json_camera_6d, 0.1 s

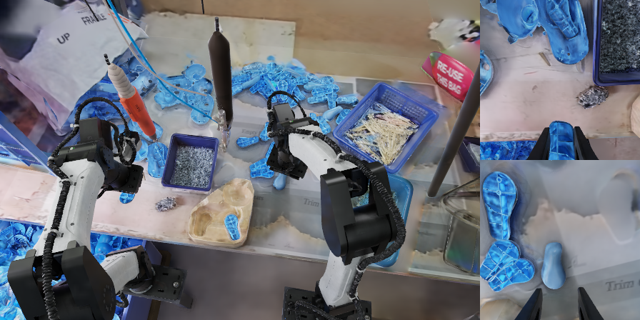R 134 30 883, 9 35 93, 92 34 -21, 35. L -278 58 806, 6 24 97, 98 15 -10, 24. Camera 851, -2 -49 -87
{"right": {"position": [0.134, 0.030, 0.883], "rotation": [0.391, -0.874, 0.290, 0.916, 0.339, -0.215], "gripper": 0.035}, "left": {"position": [-0.278, 0.058, 0.806], "rotation": [0.171, -0.958, 0.231, 0.984, 0.152, -0.098], "gripper": 0.024}}

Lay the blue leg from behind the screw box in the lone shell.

{"right": {"position": [0.134, 0.023, 0.882], "rotation": [0.402, -0.878, 0.261, 0.910, 0.351, -0.221], "gripper": 0.035}, "left": {"position": [-0.300, 0.048, 0.805], "rotation": [0.269, -0.947, 0.175, 0.959, 0.245, -0.143], "gripper": 0.014}}
